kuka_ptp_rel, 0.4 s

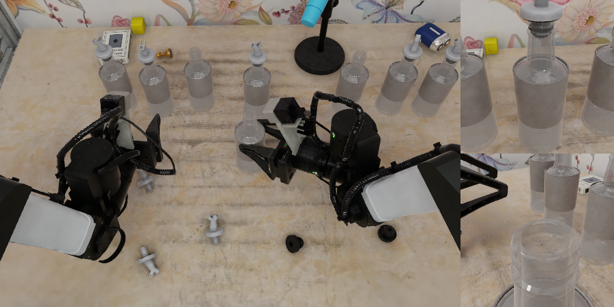R joints 25 119 49 58 -37 -7, 402 -2 92, 45 88 -16, 89 -46 0, 53. L joints -16 106 30 66 -10 -2, 435 206 101, 98 -10 -17, -11 -99 0, 68. Camera -8 0 705, 52 5 -85, 3 -100 -4

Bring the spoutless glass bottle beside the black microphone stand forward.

R: PTP_REL {A1 0.14, A2 -0.29, A3 -0.17, A4 -0.57, A5 0.42, A6 0.02}
R: GRIP(74.7)
L: PTP_REL {A1 -0.01, A2 -0.54, A3 -0.91, A4 1.72, A5 6.48, A6 0.37}
L: GRIP(74.5)
